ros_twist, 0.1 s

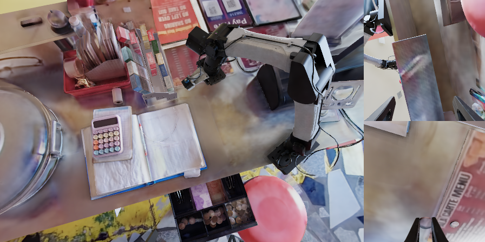R 399 -307 209, 3 2 -100, 99 -14 3, 18. L -151 -24 22, 72 -69 -2, 15 18 -97, 77. Camera 154 4 910, 24 -18 -95, -62 -79 -1

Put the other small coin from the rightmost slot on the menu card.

right_twist: {linear: {x: 0.197, y: -0.075, z: -0.091}, angular: {x: 0.01, y: -0.08, z: -0.33}}
right_gripper: {position: 0.013}
left_twist: {linear: {x: 0.000, y: 0.000, z: 0.000}, angular: {x: 0.00, y: 0.00, z: 0.00}}
left_gripper: {position: 0.069}
